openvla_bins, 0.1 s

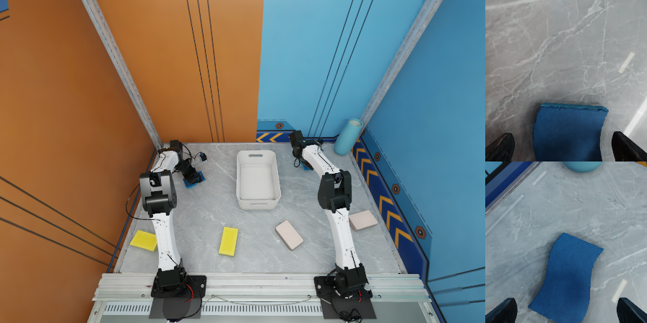R 360 -12 1060, 55 16 82, 58 63 -52, 86. L -242 70 1052, 37 40 84, 54 65 -54, 86. Camera 881, -1 -64 -77

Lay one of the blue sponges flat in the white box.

128 128 128 128 128 128 229 128 128 128 128 128 128 230
